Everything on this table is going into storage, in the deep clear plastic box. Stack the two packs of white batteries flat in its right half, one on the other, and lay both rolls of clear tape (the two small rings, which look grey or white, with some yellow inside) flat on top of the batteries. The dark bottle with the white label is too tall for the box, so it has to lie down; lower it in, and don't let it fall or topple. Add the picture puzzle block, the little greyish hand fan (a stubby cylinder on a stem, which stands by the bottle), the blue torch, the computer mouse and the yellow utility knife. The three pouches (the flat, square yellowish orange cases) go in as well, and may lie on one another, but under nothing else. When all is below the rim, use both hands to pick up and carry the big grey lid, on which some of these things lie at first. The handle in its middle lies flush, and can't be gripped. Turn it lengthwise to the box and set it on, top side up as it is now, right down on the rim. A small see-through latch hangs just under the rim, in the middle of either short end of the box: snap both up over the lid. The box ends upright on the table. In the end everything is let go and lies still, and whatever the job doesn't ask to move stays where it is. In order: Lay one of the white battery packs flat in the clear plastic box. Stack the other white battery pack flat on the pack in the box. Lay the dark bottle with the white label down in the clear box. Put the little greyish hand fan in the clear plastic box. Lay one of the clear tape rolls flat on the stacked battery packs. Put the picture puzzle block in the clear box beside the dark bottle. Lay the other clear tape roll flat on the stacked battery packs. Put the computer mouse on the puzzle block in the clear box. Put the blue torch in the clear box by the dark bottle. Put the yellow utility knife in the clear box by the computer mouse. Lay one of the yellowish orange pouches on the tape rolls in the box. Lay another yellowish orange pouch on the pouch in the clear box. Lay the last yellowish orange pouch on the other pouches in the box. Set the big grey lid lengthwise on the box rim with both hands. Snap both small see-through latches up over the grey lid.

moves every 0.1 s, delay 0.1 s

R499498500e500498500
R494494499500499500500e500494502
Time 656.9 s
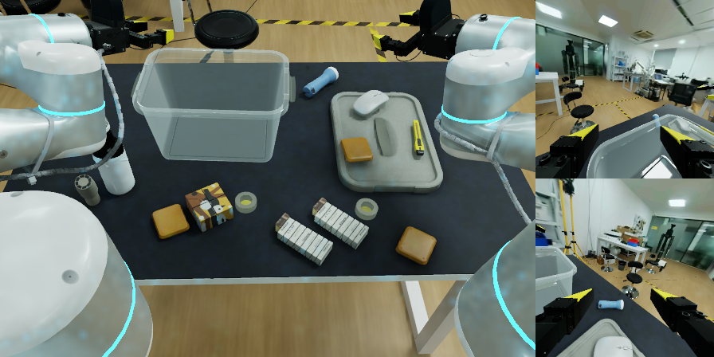C549 R563631476441529575574482565083e648593329 L440631470560531574579487441083e362585322

R487487498499498500500e499486504
R478479496499496499500e498479506
R470475493499494498500e496473508
R465474491499493498500e494467509
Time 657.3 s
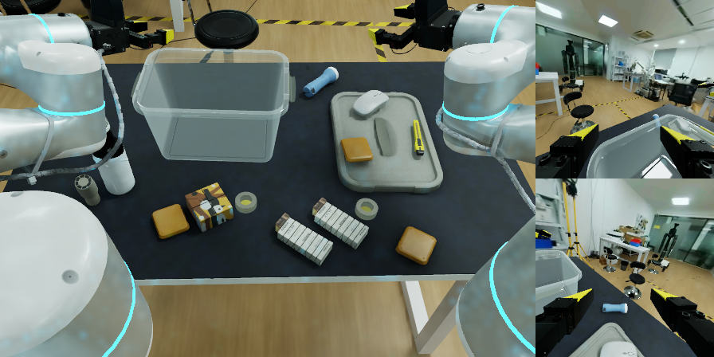C549 R557626474439531573572483567083e648587331 L440631470560531574579487441083e362585322

R457473487498492497500e491462511
R447474481496491497500e488458513
R444480477495491495500e485456514
R440487471493490494500e481454514
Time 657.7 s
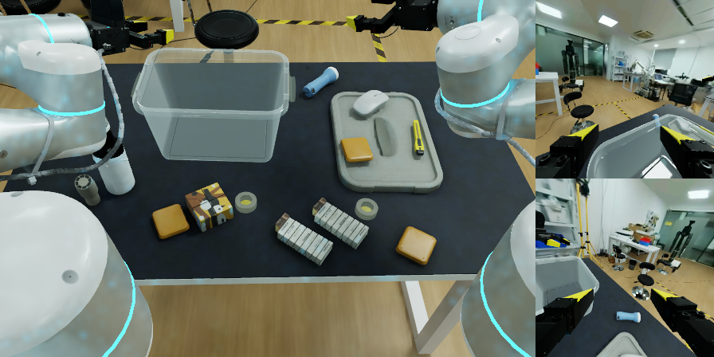C549 R541617469434537565565485575083e644571334 L440631470560531574579487441083e362585322

R437496466492490493500e477452515
R437505461490491492500e473452516
R436515454488490490500e468452517
R442525450487491488500e464453516
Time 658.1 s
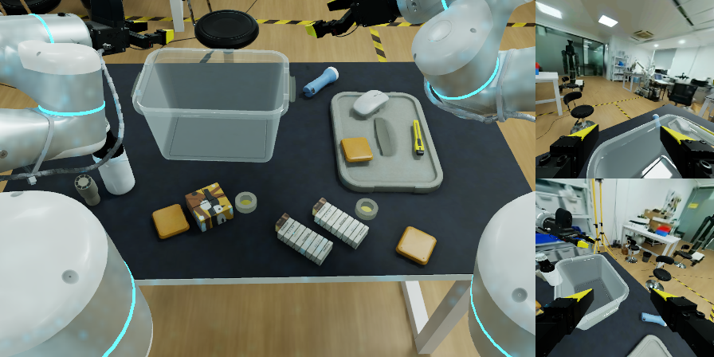C549 R521616457431549553556490582083e637555339 L440631470560531574579487441083e362585322

R449534446487493487500e461457516
R456543442486494486500e458460517
R464550439485495485500e456464516
R474554438485497484500e454467516
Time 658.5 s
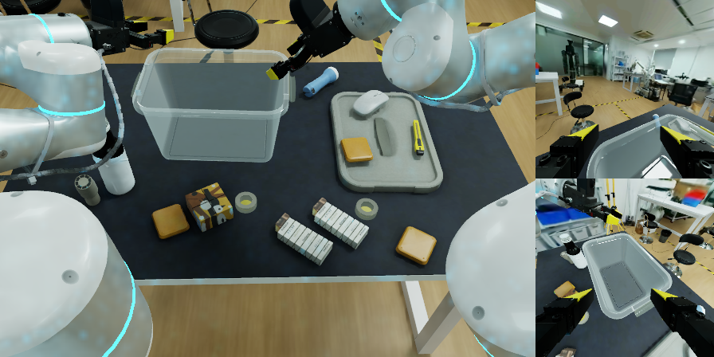C549 R500632433440572533548500588083e620535346 L440631470560531574579487441083e362585322

R485557438486499483500e453472516
R495558439487500482500e453476515
R504557441487500482500e454481514
R511554443488501482500e455485513
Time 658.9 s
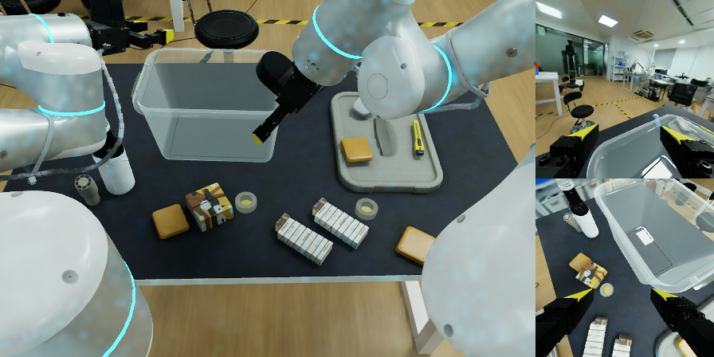C549 R497654409460590517550506586083e602524351 L440631470560531574579487441083e362585322

R517550447490502483500e458489512
R521544451492502484500e461492511
R524539456493502485500e465495510
R524532462494502486500e469497509
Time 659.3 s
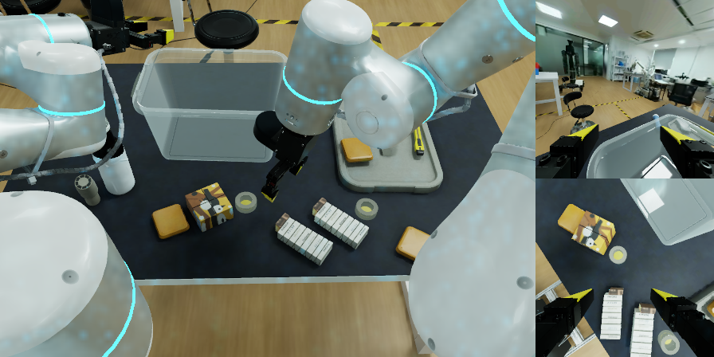C549 R504672392480598507556505583083e587519355 L440631470560531574579487441083e362585322

R522526468495502488500e474499508
R518520474497502491500e479500506
R514515481497501494500e484501505
R508509487498500496500e491501503
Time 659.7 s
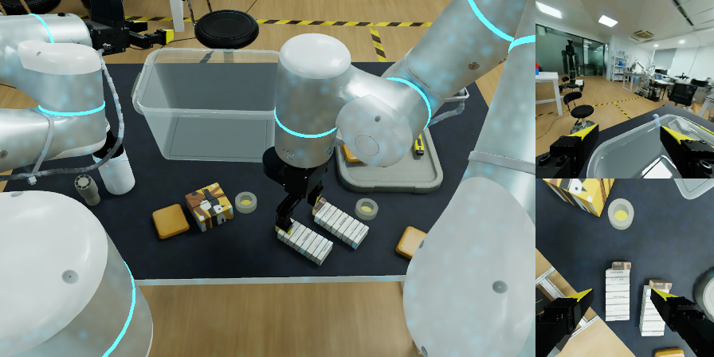C549 R514683379498600501560500580083e576518358 L440631470560531574579487441083e362585322

R503504494e496501502
R500501497
R500501498
hold
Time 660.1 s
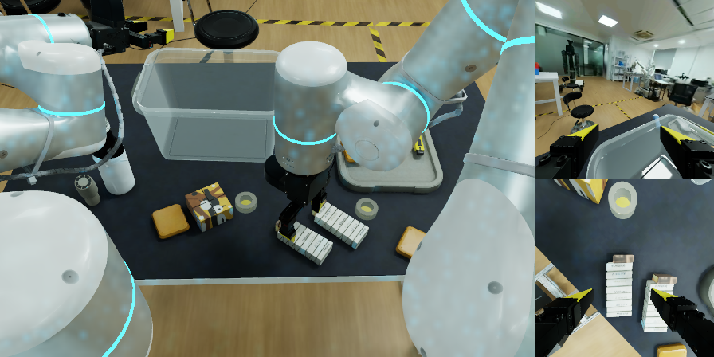C549 R516685377501600500560499580083e574519359 L440631470560531574579487441083e362585322

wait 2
R500506497500500500482
R500511496500501500481
R500514496499501500490e510516513
R501514498e517519513
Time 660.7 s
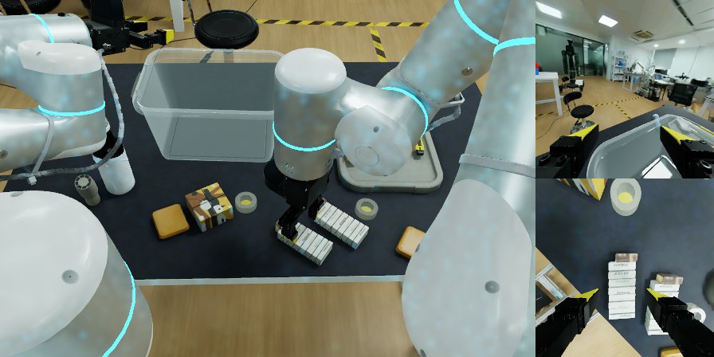C549 R515687376501600500561499580065e573520360 L440631470560531574579487441083e362585322

R499509502
R501509501
R501510501e514515508
R502510501e520517509
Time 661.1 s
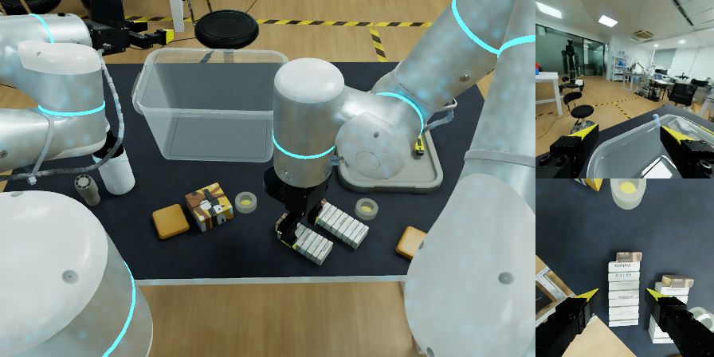C549 R515691375501600500561500579064e577525364 L440631470560531574579487441083e362585322

R500509503
R502509503
R501507501e516514505
R501503501500500500460e518511502
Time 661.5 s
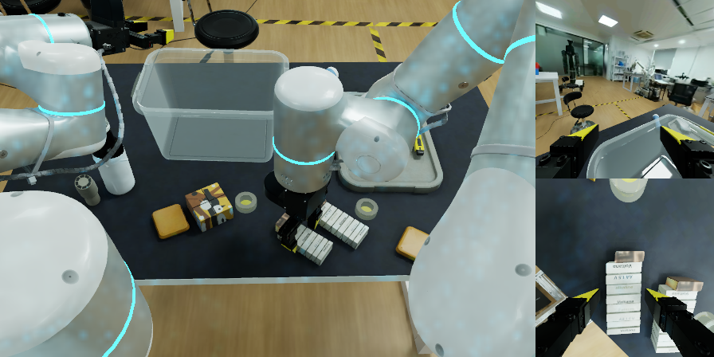C549 R516694375501600500561500580064e581530367 L440631470560531574579487441083e362585322

R499500503500500501460
R502501502500500500460
R502501502500501499460
R502501502500501499460
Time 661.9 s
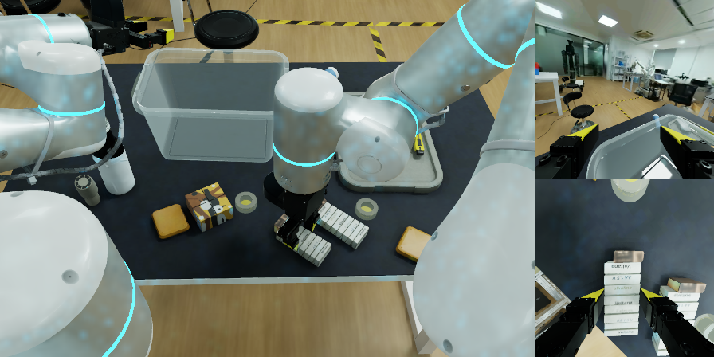C549 R515695375500600500561500580048e585532367 L440631470560531574579487441083e362585322

R502501502500500500460
R502497501
R502493501
R501489501e521501492
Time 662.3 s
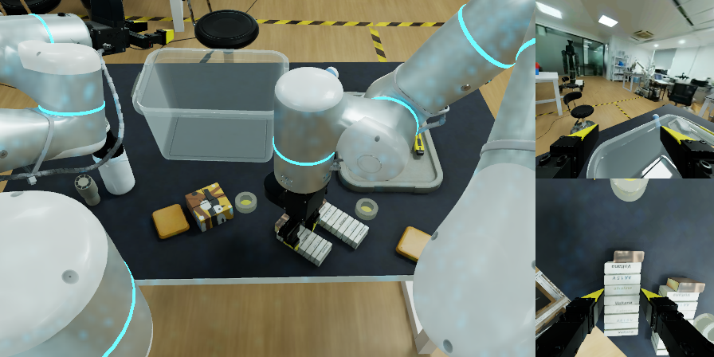C549 R516694375501600499560500580049e586532367 L440631470560531574579487441083e362585322

R498487501e524502492
R497487502
R500488502
R498491501
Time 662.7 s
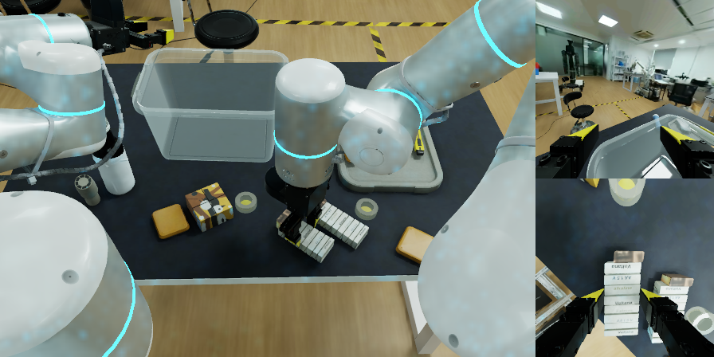C549 R516691375501600499561500580049e592532364 L440631470560531574579487441083e362585322

R497495501e507501497
R498498500e506502499
R499498501
hold
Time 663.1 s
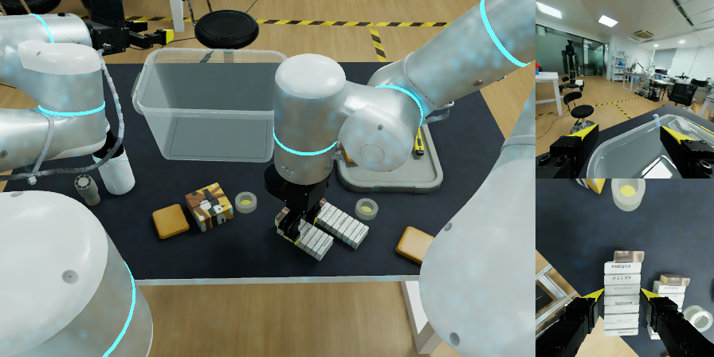C549 R515689375500600499560500580048e594532363 L440631470560531574579487441083e362585322

hold
hold
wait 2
R499493511501501499490e501497497
R495473536502501498490e505490489
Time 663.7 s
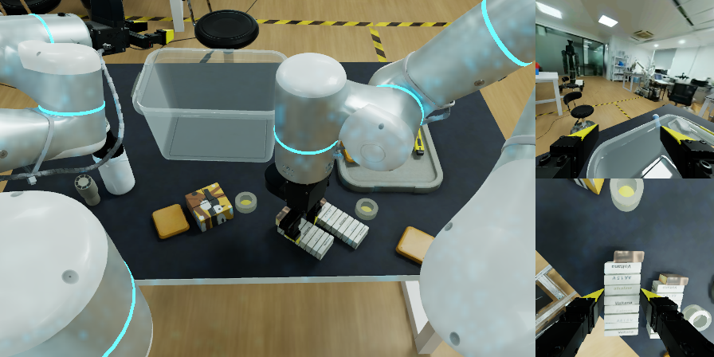C549 R516689375501600499561500579048e594531362 L440631470560531574579487441083e362585322

R488443565503501498490e510481479
R482415580504502500490e513475470
R478399574503501503490e514474467
R478402556503499505490e512477469
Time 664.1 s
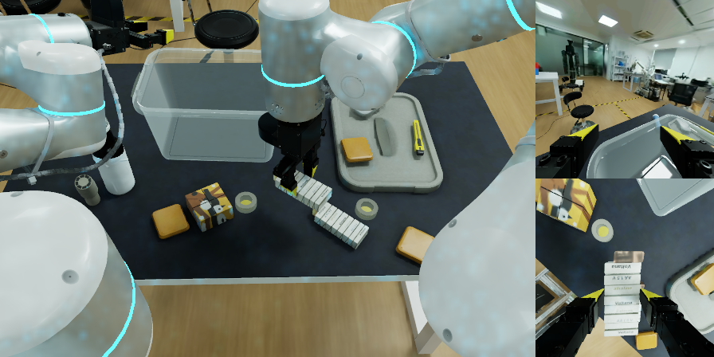C549 R514672392505600498561499579048e597526356 L440631470560531574579487441083e362585322

R484429535503499505490e507484478
R492466516502499502490e503492489
R498491505
hold
